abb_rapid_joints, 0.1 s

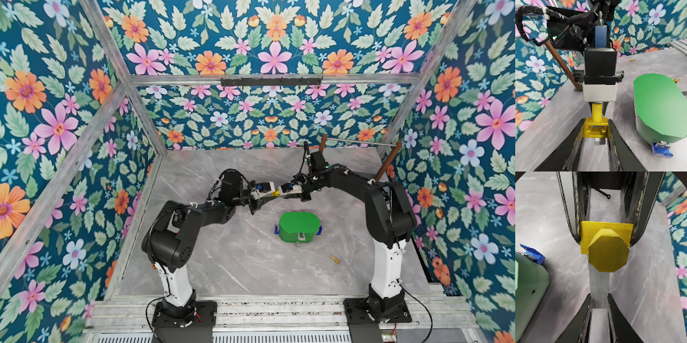R joints 19 117 85 -33 -42 -83, 399 -45 95, 6 73 -69, 91 24 33, 19. L joints -23 105 52 33 48 35, 368 8 154, 27 -93 -24, -93 -19 -31, 28. Camera -114 71 888, 63 0 -78, -2 -100 -1
T_ROB_R: MoveAbsJ [19.4,116.9,84.6,-32.8,-42.1,-83.4], vmax, fine, tool0;
T_ROB_R: g_MoveTo 19.5;
T_ROB_L: MoveAbsJ [-23.1,105.0,51.6,32.7,48.1,34.8], vmax, fine, tool0;
T_ROB_L: g_MoveTo 27.7;

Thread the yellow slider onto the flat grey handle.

T_ROB_R: MoveAbsJ [18.9,116.8,83.8,-32.3,-41.0,-83.0], vmax, fine, tool0;
T_ROB_R: g_MoveTo 0.0;
T_ROB_L: MoveAbsJ [-22.1,101.8,49.7,31.1,48.7,35.6], vmax, fine, tool0;
T_ROB_L: g_MoveTo 0.0;
